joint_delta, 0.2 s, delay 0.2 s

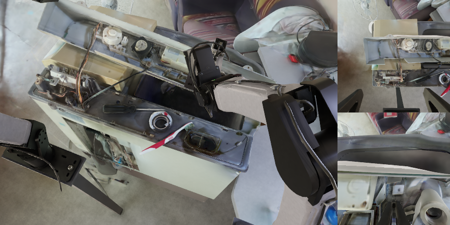R joints 45 113 64 -1 24 35, 380 -19 55, 69 13 -71, 6 -99 -13, 7. L joints 14 76 99 -85 7 11, 268 355 326, 47 0 -88, 2 -100 0, 92. Camera -76 -77 705, 42 16 -89, 36 -93 0

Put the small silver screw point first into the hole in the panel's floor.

R501495507515496500496
